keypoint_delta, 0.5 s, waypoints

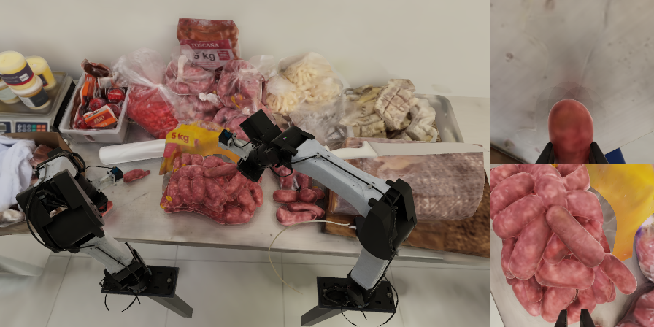R -11 714 448, -45 85 28, 48 -3 87, 12. L -464 859 390, 1 100 2, 75 0 -66, 28. Camera 914, 0 84 54, 100 0 0

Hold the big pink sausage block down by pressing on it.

R503510502510504501498506480 L497514502511499483483500508
